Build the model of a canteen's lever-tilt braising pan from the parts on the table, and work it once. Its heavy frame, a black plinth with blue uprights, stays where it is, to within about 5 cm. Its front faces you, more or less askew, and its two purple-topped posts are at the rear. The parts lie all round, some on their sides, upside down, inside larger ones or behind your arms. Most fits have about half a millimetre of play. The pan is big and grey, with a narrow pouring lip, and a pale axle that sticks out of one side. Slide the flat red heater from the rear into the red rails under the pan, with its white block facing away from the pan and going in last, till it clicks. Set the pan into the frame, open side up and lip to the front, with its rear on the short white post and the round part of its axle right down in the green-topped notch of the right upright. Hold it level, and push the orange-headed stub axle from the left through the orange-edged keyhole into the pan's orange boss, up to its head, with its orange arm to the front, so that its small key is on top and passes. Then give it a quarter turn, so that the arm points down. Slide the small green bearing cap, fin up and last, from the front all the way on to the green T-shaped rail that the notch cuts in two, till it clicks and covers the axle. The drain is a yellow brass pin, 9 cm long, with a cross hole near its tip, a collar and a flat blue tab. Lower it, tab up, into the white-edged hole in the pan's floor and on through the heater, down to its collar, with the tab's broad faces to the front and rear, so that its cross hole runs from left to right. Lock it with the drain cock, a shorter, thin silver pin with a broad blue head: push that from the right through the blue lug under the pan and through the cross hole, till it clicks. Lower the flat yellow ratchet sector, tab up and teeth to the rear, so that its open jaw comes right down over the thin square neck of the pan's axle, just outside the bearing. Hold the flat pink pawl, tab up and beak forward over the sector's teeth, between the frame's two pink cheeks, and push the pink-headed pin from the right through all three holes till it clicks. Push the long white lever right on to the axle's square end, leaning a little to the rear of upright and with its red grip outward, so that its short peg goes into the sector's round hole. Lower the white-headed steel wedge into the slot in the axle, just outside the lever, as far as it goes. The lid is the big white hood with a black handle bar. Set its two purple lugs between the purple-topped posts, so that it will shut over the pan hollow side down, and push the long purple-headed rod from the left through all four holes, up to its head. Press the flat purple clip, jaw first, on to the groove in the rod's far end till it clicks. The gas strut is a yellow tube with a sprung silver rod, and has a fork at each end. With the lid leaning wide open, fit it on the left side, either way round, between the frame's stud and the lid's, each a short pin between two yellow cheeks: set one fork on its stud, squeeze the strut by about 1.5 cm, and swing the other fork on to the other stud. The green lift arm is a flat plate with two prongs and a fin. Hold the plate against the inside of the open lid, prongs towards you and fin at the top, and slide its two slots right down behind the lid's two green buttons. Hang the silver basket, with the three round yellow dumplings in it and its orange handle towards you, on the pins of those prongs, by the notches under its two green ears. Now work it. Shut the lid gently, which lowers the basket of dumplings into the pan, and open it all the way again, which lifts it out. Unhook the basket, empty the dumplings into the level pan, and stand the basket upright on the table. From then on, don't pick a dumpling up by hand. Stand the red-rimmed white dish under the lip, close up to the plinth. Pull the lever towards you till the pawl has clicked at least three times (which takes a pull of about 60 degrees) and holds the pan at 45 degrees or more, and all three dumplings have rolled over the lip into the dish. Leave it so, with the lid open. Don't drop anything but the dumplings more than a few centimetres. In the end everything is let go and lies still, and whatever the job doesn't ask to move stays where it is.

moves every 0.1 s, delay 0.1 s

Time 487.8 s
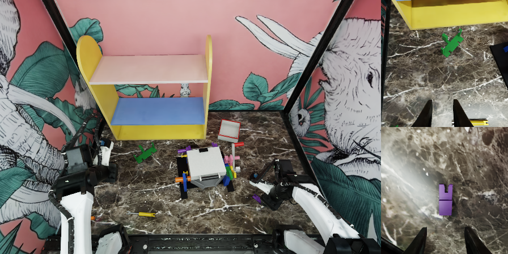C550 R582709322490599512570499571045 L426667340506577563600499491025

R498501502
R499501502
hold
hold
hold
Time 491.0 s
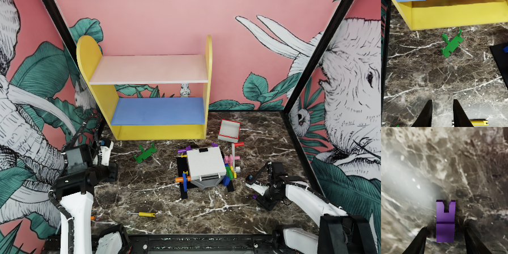C550 R580719324491599510570500571045 L426667340506577563600500491025

R500502500500501500460
R501502501501500500475
R501502500500500500482
R500502500500500500482
R500502500500500500482
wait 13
R501500499 L511497502499508497500
R501498497 L522494505497516494500
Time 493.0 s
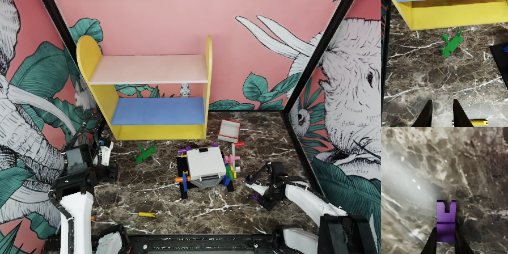C550 R580719324491599510570500571019 L426667340506577563600499491025

R500496496499500500490 L532491509496523491500
R500493496 L538490511495527490500
R500488493497500500490 L541491510495528488500
R501482493497500500490 L542490509496528487500
R497469501498499501490 L540487507497527487500
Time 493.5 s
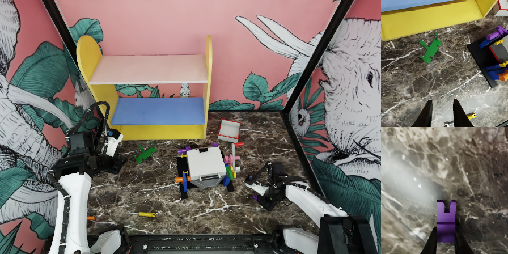C550 R580718322491599508570501571019 L438662347532578554592487464025

R493458511500497502490 L538487506498525487500
R492458514501497503490 L532490503498521488500
R489459514501496504490 L530491502498519488500
R486462511500495505490 L529491502498518488500
R483459515501494505490 L529490504498518488500
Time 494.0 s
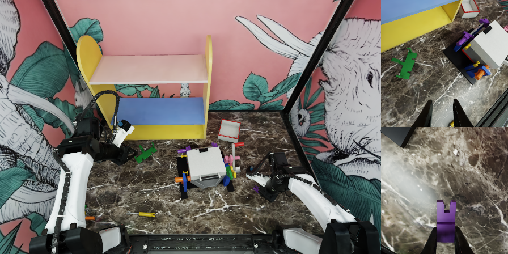C550 R579706329490599513569498572019 L447658351552574543580476444025

R485468511500495505490 L523493501498514490500
R484467510500495505490 L522493502498513490500
R483466509500495506490 L522493504498513490500
R481459514501494506490 L525493509498514490500
R484466511502495506490 L520496506497511491500
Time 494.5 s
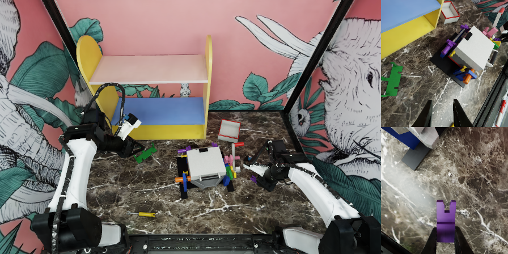C550 R574694336486598515565497576019 L454654355565568533567469433025

R483466509501495506490 L521502502497509492500
R482465508501495506490 L523505500498508493500
R479458512502494506490 L527508502498508493500
R483465509502495506490 L521509503498506494500
R482466508502496506490 L512509502497503495500
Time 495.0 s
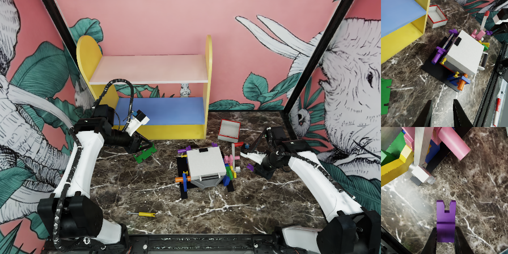C550 R568680345481596521560494580019 L463654358572564526557465425025

R482466508502497506490 L506508500496501496500
R478460512504497507490 L505508497496501497500
R482465510504498506490 L505508497496501497500
R481466509504498506490 L505508496496501497500
R479466510504498506490 L504507497496501497500
